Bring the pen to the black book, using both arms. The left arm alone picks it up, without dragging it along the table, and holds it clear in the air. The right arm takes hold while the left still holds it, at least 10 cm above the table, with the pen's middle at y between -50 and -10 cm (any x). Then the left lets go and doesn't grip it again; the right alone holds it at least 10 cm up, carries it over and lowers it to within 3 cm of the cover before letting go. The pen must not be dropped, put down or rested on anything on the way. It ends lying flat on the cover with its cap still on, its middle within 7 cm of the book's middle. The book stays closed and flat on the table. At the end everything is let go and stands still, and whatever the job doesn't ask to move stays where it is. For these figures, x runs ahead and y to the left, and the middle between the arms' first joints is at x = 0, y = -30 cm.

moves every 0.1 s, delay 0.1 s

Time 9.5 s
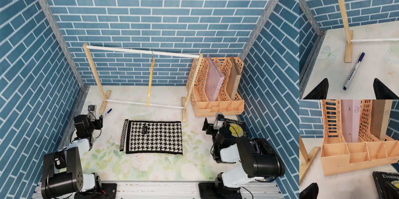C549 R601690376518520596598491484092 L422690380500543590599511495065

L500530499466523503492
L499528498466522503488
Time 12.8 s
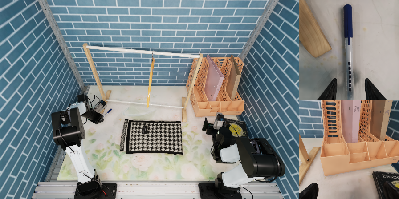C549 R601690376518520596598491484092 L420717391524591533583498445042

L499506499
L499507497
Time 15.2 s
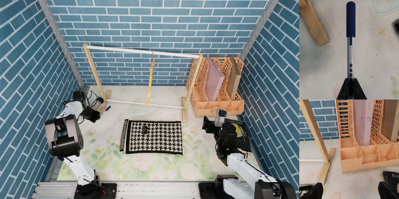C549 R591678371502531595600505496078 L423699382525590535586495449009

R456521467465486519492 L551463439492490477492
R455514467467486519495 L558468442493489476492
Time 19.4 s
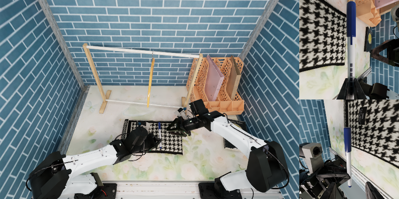C549 R528676346418558498558582498042 L518684337574553541558418501009

R472519500501499500500
R472524501
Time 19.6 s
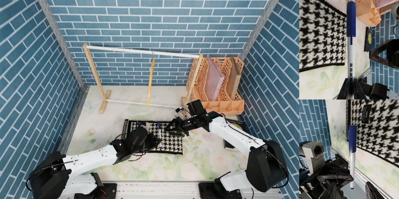C549 R524676345418557496557582501042 L518684337574553541558418501009

R477524503
R485517506502504499500
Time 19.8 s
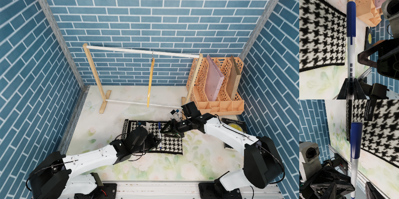C549 R519680344418557494557582501042 L518684337574553541558418501009

R490512507502504499500
R496509506502504499500
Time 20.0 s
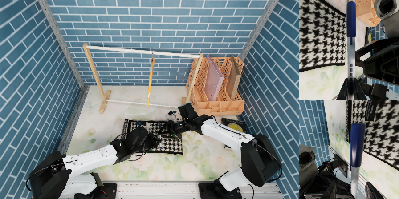C549 R517682344418557495557582502042 L518684337574553541558418501009

R499508505501504499500
R501508503500503499500
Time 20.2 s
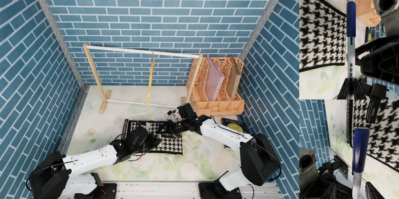C549 R516682345418557496557582502042 L518684337574553541558418501009

R501508502500503499500
R502508501
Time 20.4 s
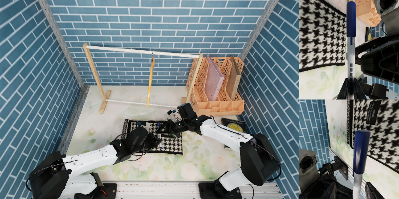C549 R516682345418557496557582502042 L518684337574553541558418501009

R502509501
R502507501
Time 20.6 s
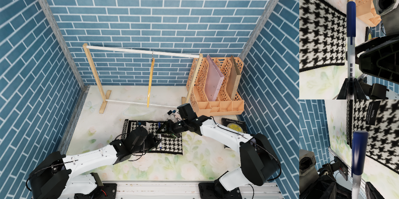C549 R516683345418557497557582501042 L518684337574553541558418501009

R500503501
hold
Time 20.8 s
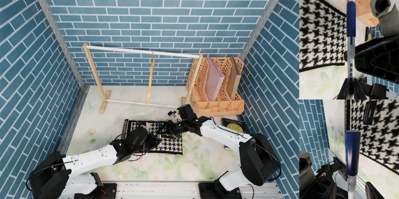C549 R516684346418557498557582501042 L518684337574553541558418501009

hold
hold
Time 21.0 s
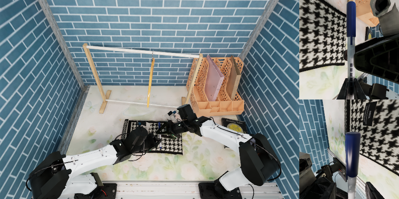C549 R516684346418558498558582501042 L518684337574553541558418501009

hold
R501500499499499500460
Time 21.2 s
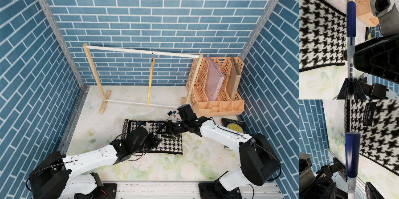C549 R516684346418558498558582501042 L518684337574553541558418501009

R501500499499499500460
R500500499499499500480
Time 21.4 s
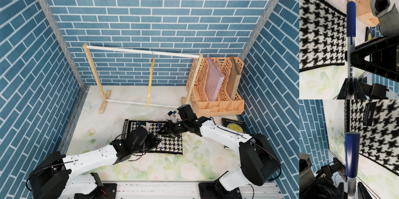C549 R516684346418558499558582501015 L518684337574553541558418501009

R500499499499499500491
R500499499500499500491
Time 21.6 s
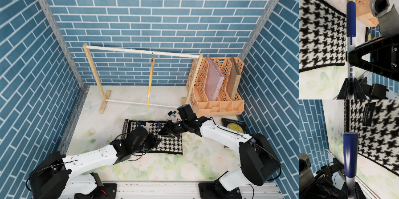C549 R516684346418558499558582501009 L518684337574553542558418501009

R500499499500499500491
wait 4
L500500500499500501533
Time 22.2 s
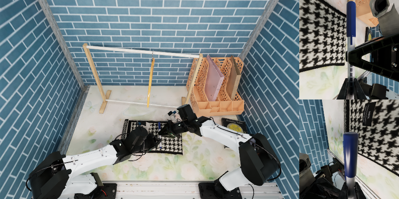C549 R516684346419558499558581501009 L518684337574553542558418501009

L500500499500500501533
L500500499500500501524
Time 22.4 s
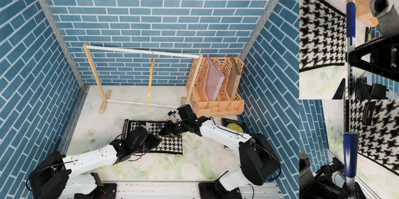C549 R516684345419558498558581501009 L518683337574553542558418501029

R499498502
R499497503
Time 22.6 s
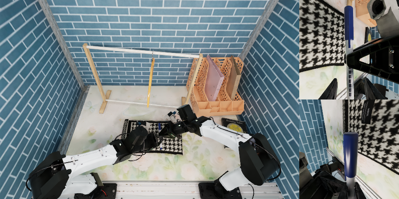C549 R516685345419559497559581500009 L518683337574553542557418501041

R499497503
R508497504 L496498499
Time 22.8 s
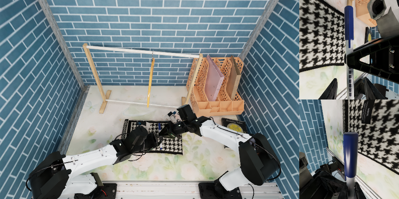C549 R516685345419559497559581500009 L518683337574553541558418501041

R517496505 L492495499
R541495508500502496491 L481488500
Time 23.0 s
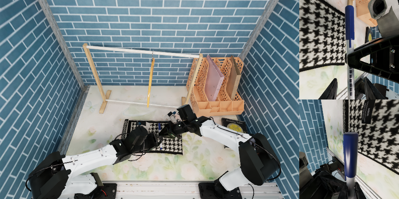C549 R517685345419558497558581501009 L517683337574553541558419501041

R562494510499503490491 L473482500
R576491509499503486491 L467481501
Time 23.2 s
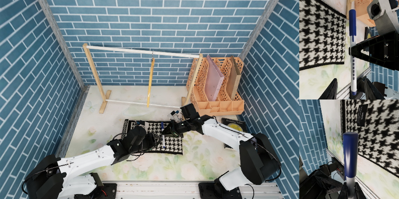C549 R523685348420560499560580499009 L515680337574552542558418500041

R579491504498501483491 L468483499
R581496498496500480491 L473491496497502502500
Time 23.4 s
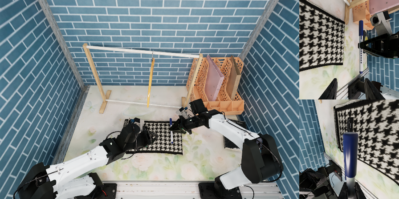C549 R535682353423564503564577496009 L510675338574550544556417499041

R582501495494500478491 L477496495496502503500
R583508494492500477491 L484501495496502503500
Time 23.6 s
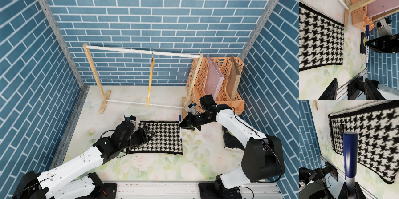C549 R547679356428570506569572496009 L505672338574550545556417499041

R584511493490500477491 L489502496496502503500
R584511492490500477491 L494504497497502502500
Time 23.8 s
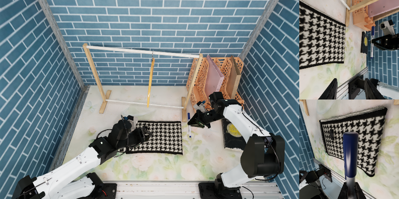C549 R560679359436576508576565493009 L503671337574551544557418500041

R583510493490500477491 L496504498497501501500
R582510493491500477491 L498503499
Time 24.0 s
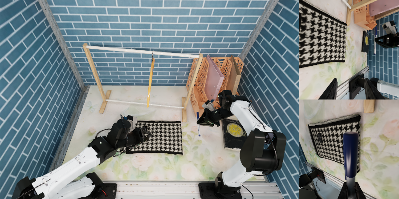C549 R574680361444582508582557489009 L502671337574552543558418500041

R581511494490501477491 L498502500
R581512494490501478491 L498502501
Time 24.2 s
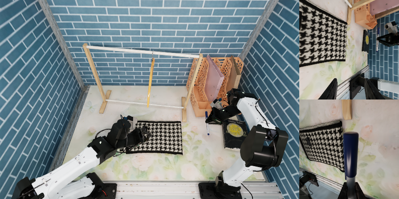C549 R587680363453588509587548486009 L502671337574553542558418501041

R582513495490502478491 L499501502
R582515495490502478491 L499501501
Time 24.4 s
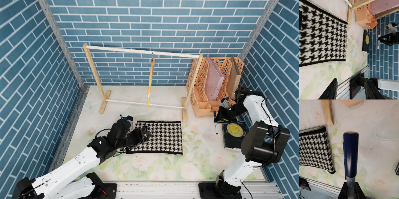C549 R600682365462592508591538483009 L502672337574553542558418501041

R581517494490502479491
R578519494490502479491
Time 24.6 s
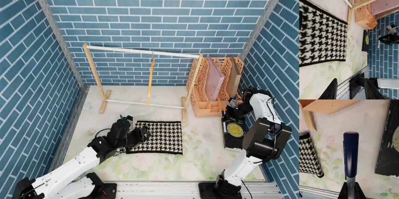C549 R613684367472596507594529480009 L502672337574553542558418501041

R575520493490503480491
R564519493491502482491
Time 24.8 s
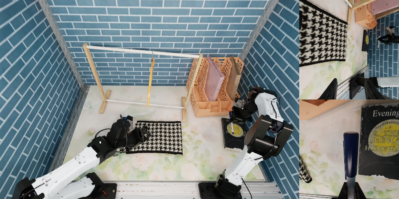C549 R625686367481598505595519477009 L502672337574553541558418501041

R555518495493502484491
R540513494494501488491
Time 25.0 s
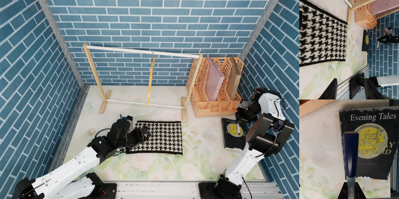C549 R634689368489599503596511475009 L502672337574553541558418501041

R529510494495501491491
R518506494496501494491
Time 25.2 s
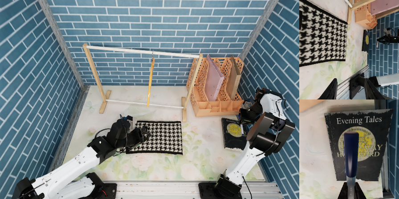C549 R640691368494600502597506475009 L502672337574553541558418501041

R511504493496501496491
R507503493496501497491
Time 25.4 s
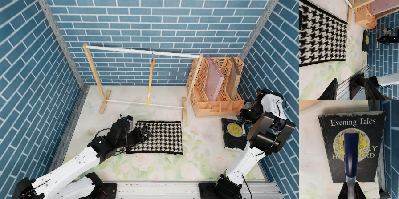C549 R642692368496600501597504475009 L502672337574553541558418501041

R506503493496501498491
R505503493496501498491
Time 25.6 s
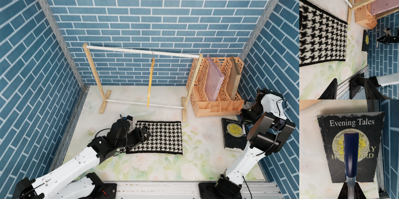C549 R642692368497600501597503475009 L502672337574553541558418501041

R505503493496501498491
R504503493496501499491
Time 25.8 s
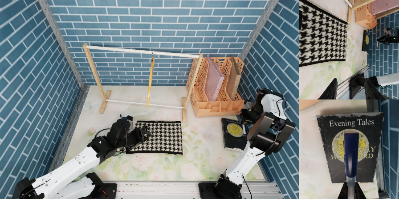C549 R642692368497600501597503475009 L502672337574553541558418501041

R502502494497501499491
R500501495
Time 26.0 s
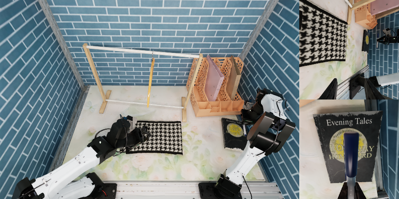C549 R643692367499600500597501475009 L502672337574553541558418501041

R498500496
R497500497
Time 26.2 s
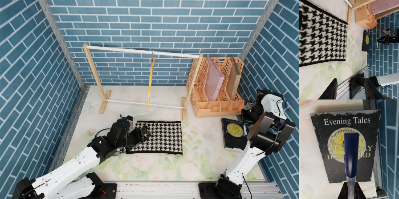C549 R644693367499600499597501474009 L502672337574553541558418501041

R497500497
R498500498
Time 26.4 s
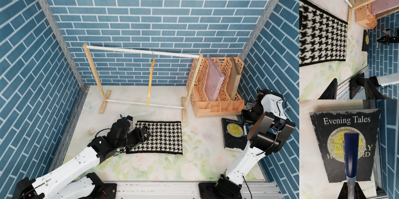C549 R644693367499600499597500474009 L502672337574553541558418501041

R498500499
R498500499
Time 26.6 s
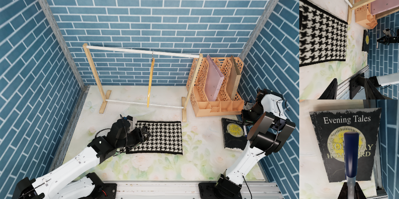C549 R644693366499600498597501474009 L502672337574553541558418501041

hold
hold
hold
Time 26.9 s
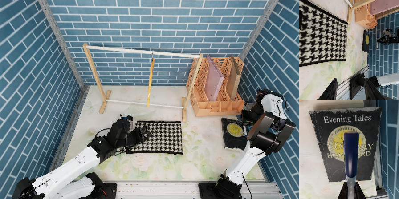C549 R643693366499600498597501474009 L502672337574553541558418501041

hold
hold
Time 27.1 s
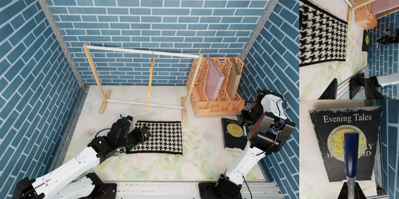C549 R643693366499600498597501474009 L502672337574553541558418501041

R499504500
R499509500
R498522500
